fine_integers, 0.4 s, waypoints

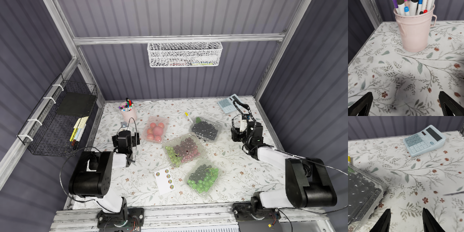R 386 -300 110, 84 3 -55, -1 -100 -8, 46. L 400 325 80, 86 24 -46, 21 -97 -12, 93. Camera -127 64 870, 64 -2 -77, -4 -100 -1
38581,-29976,11039,-27042,814,-14590,4608,40022,32533,8029,-25067,-1707,-15052,9300

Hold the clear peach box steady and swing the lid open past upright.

39220,-24236,14251,-27455,-409,-13046,15,41162,30578,11376,-27593,65,-13421,9300
